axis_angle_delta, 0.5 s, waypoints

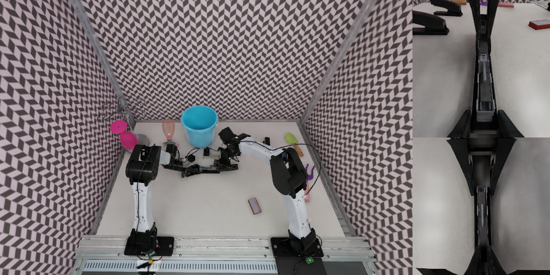R 366 21 66, -1 50 -86, 100 -1 -1, 9. L 365 112 13, 0 -93 -38, -100 0 2, 31. Camera -120 53 885, 64 2 -77, 1 -100 -2

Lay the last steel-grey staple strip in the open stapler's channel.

right position: -0.1 0.2 -0.8; rotation: -0.74 0.15 -0.66 0.3; gripper: 0.3
left position: 0.0 0.0 0.0; rotation: 0.96 0.26 0.09 0.1; gripper: 1.9
